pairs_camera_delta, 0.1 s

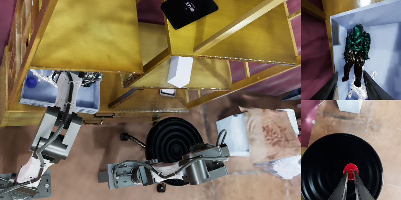R 209 252 1464, -4 14 99, 27 96 -12, 13. L -302 -104 1215, -19 -7 98, -14 99 4, 55. Camera 1217, 46 -25 -85

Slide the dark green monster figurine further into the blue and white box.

R: position x=+24 y=-9 z=-15 rotation rx=+1.2 ry=+4.0 rz=-0.5 grip=-6 | L: position x=-10 y=+7 z=+18 rotation rx=-2.1 ry=-0.7 rz=-1.0
